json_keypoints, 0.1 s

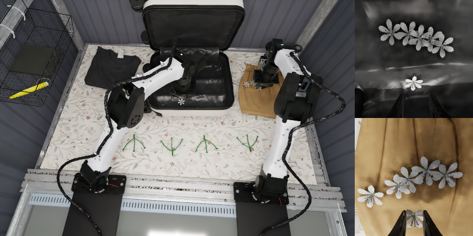R 477 -350 47, 10 -2 -99, -1 -100 2, 22. L 386 8 73, 14 1 -99, -1 -100 -1, 34. Camera -144 1 862, 47 2 -88, 6 -100 0
{"right": {"points": [464.4, -348.3, 166.2, 476.7, -329.0, 46.5, 476.4, -371.2, 47.2]}, "left": {"points": [369.0, 6.5, 192.2, 385.6, -19.3, 73.1, 386.3, 34.5, 73.7]}}

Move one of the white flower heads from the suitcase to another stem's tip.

{"right": {"points": [464.3, -348.3, 166.3, 476.5, -330.6, 46.6, 476.3, -369.7, 47.2]}, "left": {"points": [370.5, 6.2, 173.7, 381.1, -17.7, 53.5, 381.9, 36.4, 55.0]}}
